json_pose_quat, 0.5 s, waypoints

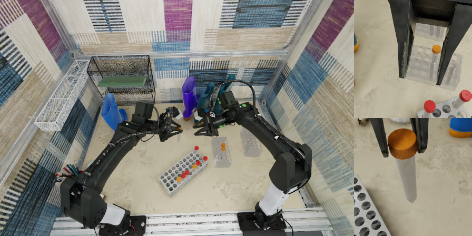R 331 -33 254, -4 86 -50, 100 6 1, 35. L 317 45 288, 24 -85 -47, -96 -26 -1, 20. Camera -107 58 887, 63 -1 -78, -3 -100 -1
{"right": {"position": [0.331, -0.033, 0.254], "rotation": [0.358, -0.593, -0.632, -0.346], "gripper": 0.035}, "left": {"position": [0.317, 0.045, 0.288], "rotation": [0.311, 0.679, -0.521, 0.412], "gripper": 0.020}}

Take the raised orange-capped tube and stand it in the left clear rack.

{"right": {"position": [0.327, -0.016, 0.256], "rotation": [0.403, -0.549, -0.656, -0.324], "gripper": 0.036}, "left": {"position": [0.314, 0.053, 0.285], "rotation": [0.330, 0.667, -0.539, 0.395], "gripper": 0.016}}
